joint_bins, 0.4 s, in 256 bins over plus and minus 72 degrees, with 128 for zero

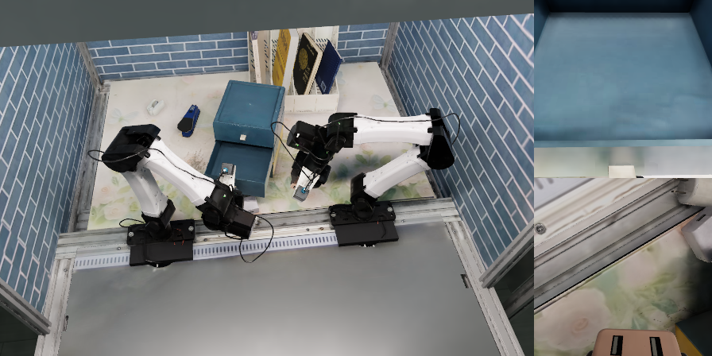R joints 76 54 47 -63 -1 -78, 44 -113 145, 6 34 -94, 43 84 33, 41. L joints -114 82 40 -56 -59 -100, 60 84 114, 82 -28 -50, -31 -95 1, 14. Camera -696 67 1150, 61 -7 -79, -11 -99 0

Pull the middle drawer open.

128 128 128 128 128 128 79 128 128 128 128 128 129 26
